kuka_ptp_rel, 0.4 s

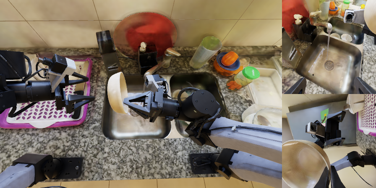R joints 46 79 21 66 -35 102, 180 18 375, 17 98 10, -14 13 -98, 4. L joints -6 60 44 -34 53 37, 240 154 348, 30 -83 -48, -91 -39 11, 82. Camera 51 -11 710, 42 -2 -91, -3 -100 1

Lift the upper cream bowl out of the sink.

R: PTP_REL {A1 -0.09, A2 0.11, A3 -0.04, A4 -0.06, A5 -0.26, A6 0.02}
R: GRIP(0.0)
L: PTP_REL {A1 -3.82, A2 -7.80, A3 -7.96, A4 16.83, A5 5.31, A6 -13.05}
L: GRIP(90.2)
